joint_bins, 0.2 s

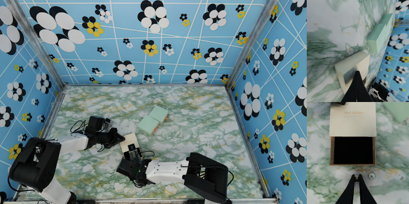R joints 72 104 57 -23 23 47, 182 22 26, 46 16 -87, 34 -94 0, 11. L joints -16 97 42 0 36 -47, 319 107 47, 28 -70 -66, 20 -63 75, 0. Camera -86 -48 905, 61 -1 -80, 0 -100 1

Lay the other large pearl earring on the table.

128 127 128 129 128 128 88 128 128 128 128 128 128 0
